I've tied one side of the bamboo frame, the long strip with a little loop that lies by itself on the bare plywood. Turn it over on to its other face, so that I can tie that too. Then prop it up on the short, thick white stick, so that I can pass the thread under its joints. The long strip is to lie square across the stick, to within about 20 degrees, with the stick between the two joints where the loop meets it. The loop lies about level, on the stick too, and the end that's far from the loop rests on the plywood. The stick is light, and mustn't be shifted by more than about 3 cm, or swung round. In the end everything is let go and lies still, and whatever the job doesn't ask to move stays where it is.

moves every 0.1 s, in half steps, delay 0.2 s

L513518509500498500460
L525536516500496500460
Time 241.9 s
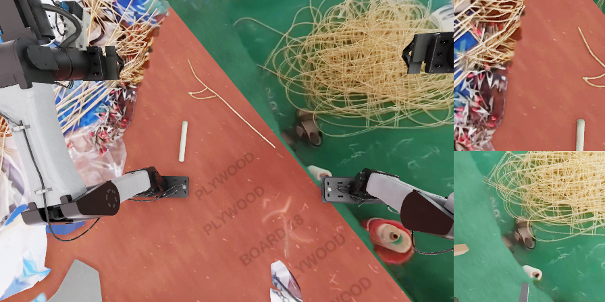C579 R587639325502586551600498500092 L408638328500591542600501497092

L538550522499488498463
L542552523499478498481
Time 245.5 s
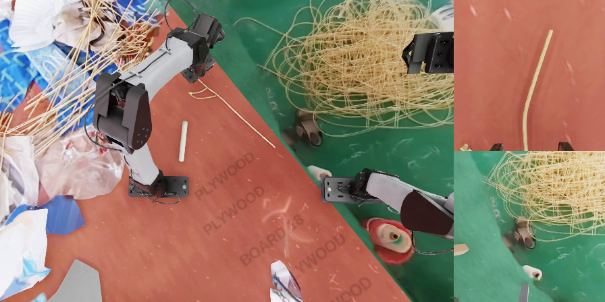C579 R587639325502586551600498500092 L446702350477595520576504565035

L504494515506496500500
L504494515506498500500
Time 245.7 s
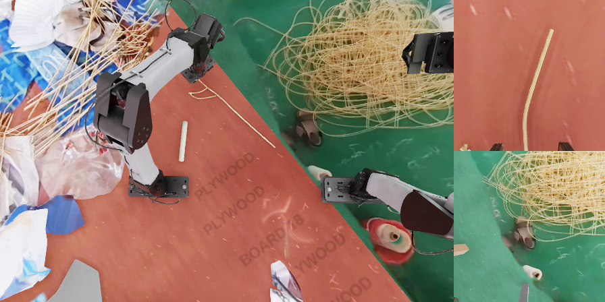C579 R587639325502586551600498500092 L446702350477595520576504565035

L506492515506498500500
L505492511
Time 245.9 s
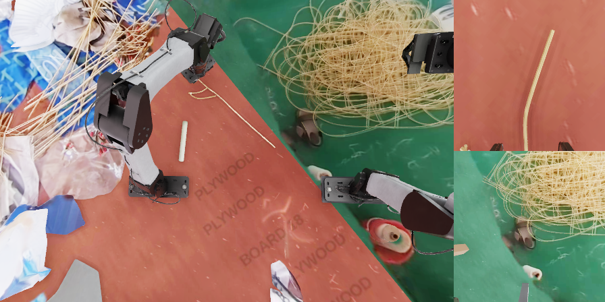C579 R587639325502586551600498500092 L446702350476595520575505566035

L504494507
hold
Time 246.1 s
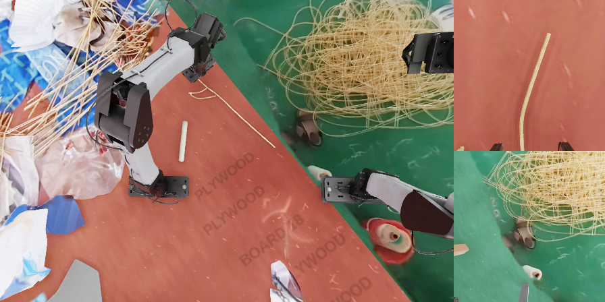C579 R587639325502586551600498500092 L447702351476595522575503566035

hold
hold
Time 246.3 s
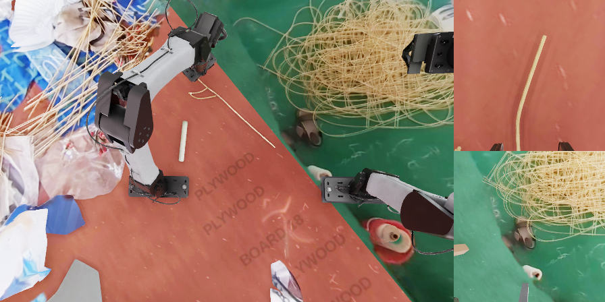C579 R587639325502586551600498500092 L447701351476594523575503566035

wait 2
L498506499
L496510495
L493516490
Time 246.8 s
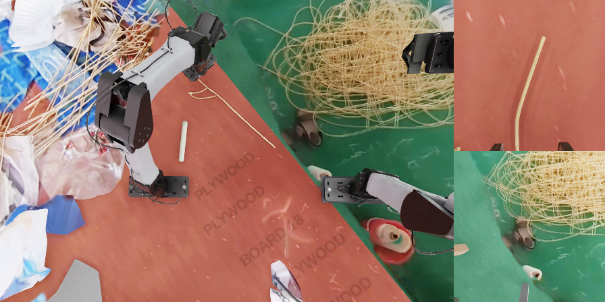C579 R587639325502586551600498500092 L447701352476594523575502567035

L489520484
L485526477492500502500
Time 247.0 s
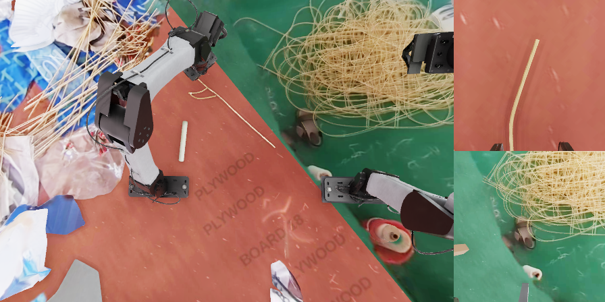C579 R587639325502586551600498500092 L448701353477594525575500567035

L484530473493500504500
L484530473493500504500
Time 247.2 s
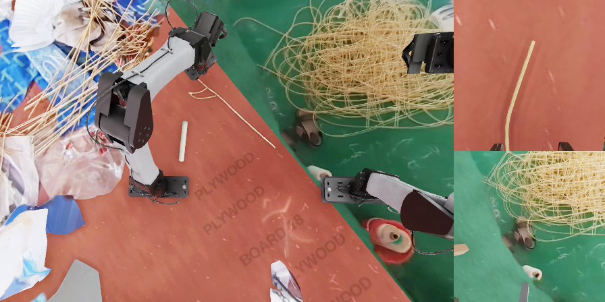C579 R587639325502586551600498500092 L448702353477594526575500567035

L484528473492500502500
L485528475492500502500
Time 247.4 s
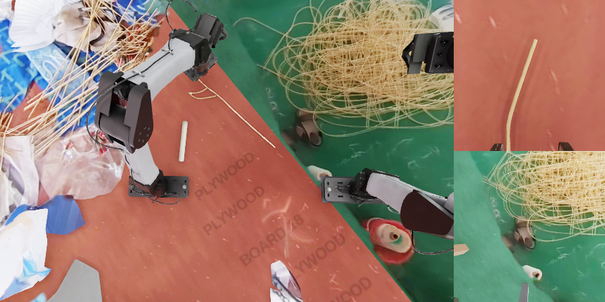C579 R587639325502586551600498500092 L448703353477594525575500567035

L485530477492500502500
L485532477492500502500
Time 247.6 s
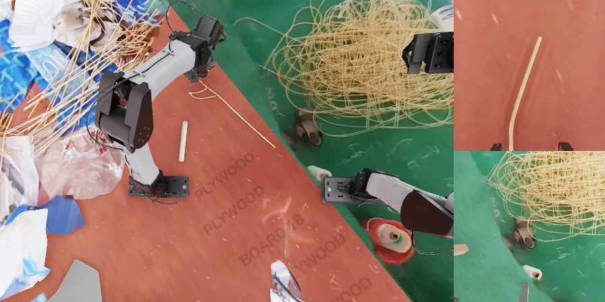C579 R587639325502586551600498500092 L447704352477594525575500567035

L486528479492500502500
L485530477493500504500
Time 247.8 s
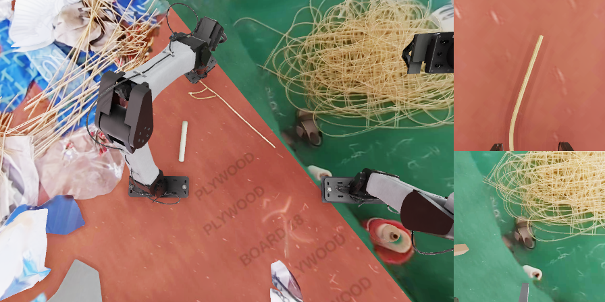C579 R587639325502586551600498500092 L447705352478594526575500567035

L488532479493500504500
L485534477491500505500
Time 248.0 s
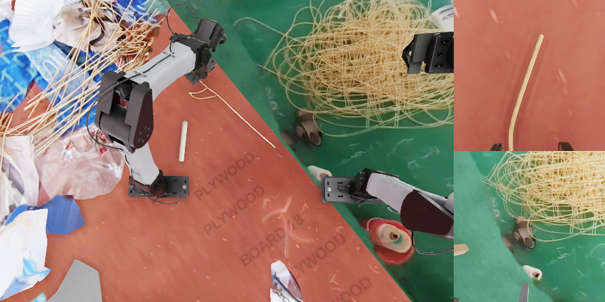C579 R587639325502586551600498500092 L447706352478594526575499567035

L485534477491500505500
L485534477492500502500
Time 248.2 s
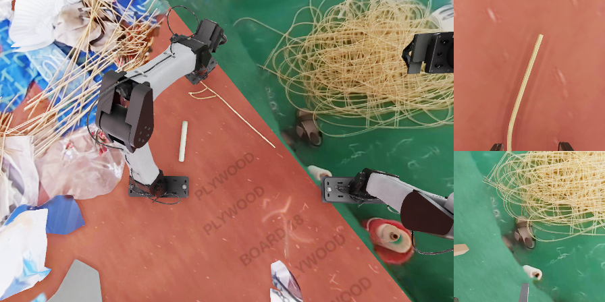C579 R587639325502586551600498500092 L447707352477594526575500567035

L485534477492500502500
L485534475491500505500
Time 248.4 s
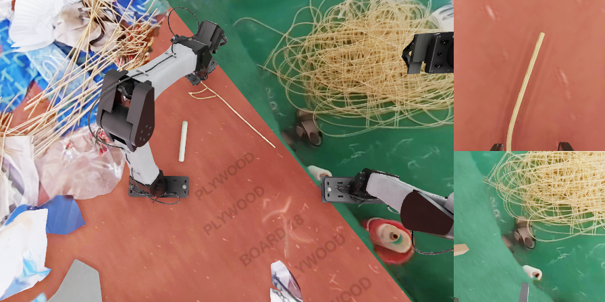C579 R587639325502586551600498500092 L447709352478594526575499567035

L487534477491500505500
L485534477491500505500
